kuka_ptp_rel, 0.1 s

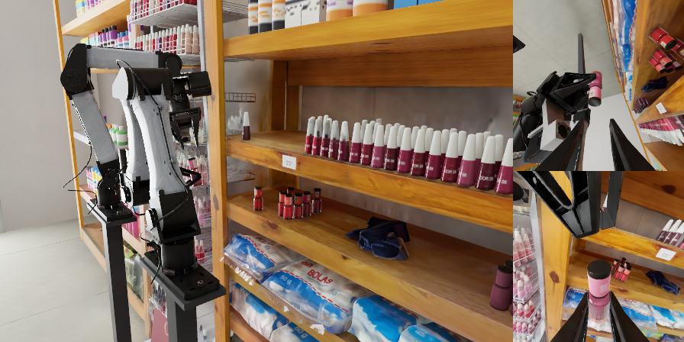R joints 87 112 25 82 84 -12, 181 43 128, 100 6 -1, 6 -96 29, 28. L joints -19 74 70 -79 32 -89, 184 71 218, -6 -54 -84, 93 -34 15, 37. Camera -273 -844 379, 59 78 -23, 80 -60 0

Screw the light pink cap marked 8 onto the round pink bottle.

R: PTP_REL {A1 -0.39, A2 -2.98, A3 -1.97, A4 -2.29, A5 -3.70, A6 1.07}
R: GRIP(15.1)
L: PTP_REL {A1 -0.30, A2 0.30, A3 -0.44, A4 0.17, A5 -0.06, A6 3.13}
L: GRIP(36.5)
